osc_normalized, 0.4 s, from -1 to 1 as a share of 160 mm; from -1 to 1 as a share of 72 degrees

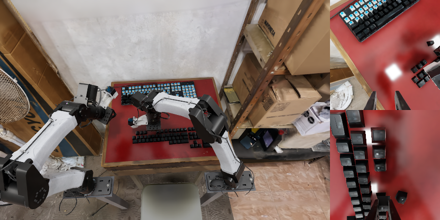R 259 22 40, 3 4 -100, 100 3 3, 15. L 285 207 148, 45 -30 -84, -56 -83 0, 26. Camera -164 -28 853, 54 -1 -84, -4 -100 -1

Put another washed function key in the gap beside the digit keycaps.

[-0.002, 0.001, 0.000, -0.002, 0.000, -0.001, 0.77, 0.002, -0.003, -0.006, 0.000, 0.002, -0.002, 0.44]
